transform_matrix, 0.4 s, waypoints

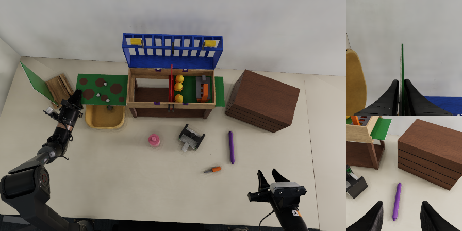R 236 -319 274, 81 13 -57, 16 -99 -1, 39. L 509 351 157, 98 -21 -1, 1 -1 100, 4. Camera 195 -3 1002, 28 -2 -96, 5 -100 3
right matrix: 0.566 0.156 0.810 0.236 0.083 -0.988 0.132 -0.319 0.820 -0.007 -0.572 0.274; gripper: 0.039
left matrix: 0.208 0.008 0.978 0.509 0.978 -0.014 -0.208 0.351 0.012 1.000 -0.010 0.157; gripper: 0.004

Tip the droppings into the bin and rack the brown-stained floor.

right gripper: 0.040
left matrix: 0.214 0.004 0.977 0.508 0.977 0.000 -0.214 0.360 -0.001 1.000 -0.004 0.160; gripper: 0.000
